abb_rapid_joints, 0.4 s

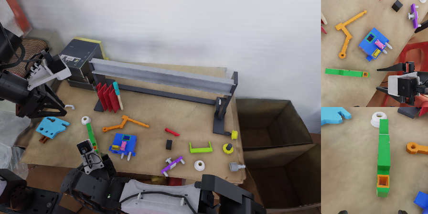R joints 86 144 111 -8 40 30, 150 215 44, 68 52 -52, 61 -79 -1, 46. L joints -17 66 79 -80 27 24, 195 264 258, 20 -53 -83, -75 -63 22, 26. Camera -49 -39 673, 57 10 -81, 17 -99 0
T_ROB_R: MoveAbsJ [86.0,144.3,111.2,-7.9,39.7,29.7], vmax, fine, tool0;
T_ROB_R: g_MoveTo 46.5;
T_ROB_L: MoveAbsJ [-17.1,65.8,79.0,-80.0,26.9,24.1], vmax, fine, tool0;
T_ROB_L: g_MoveTo 26.5;

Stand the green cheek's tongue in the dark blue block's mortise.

T_ROB_R: MoveAbsJ [85.9,145.4,112.5,-8.9,42.4,31.3], vmax, fine, tool0;
T_ROB_R: g_MoveTo 46.2;
T_ROB_L: MoveAbsJ [-17.0,65.0,78.8,-79.6,27.9,23.7], vmax, fine, tool0;
T_ROB_L: g_MoveTo 25.0;
